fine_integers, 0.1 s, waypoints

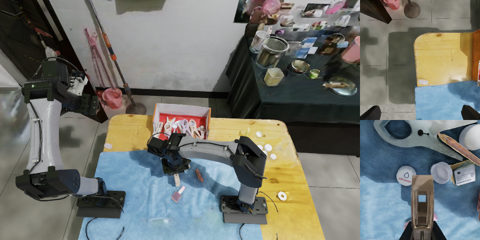R 113 -6 85, -1 -2 -100, 25 -97 2, 19. L 275 351 312, 45 -2 -89, -2 -100 1, 92. Camera -174 -13 923, 55 0 -83, 3 -100 3
11322,-607,8512,30968,3900,-258,1883,27525,35079,31194,30396,-300,7319,9200

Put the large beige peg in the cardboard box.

11230,-902,10009,31043,3937,-192,1099,27516,35067,31211,30389,-305,7325,9200
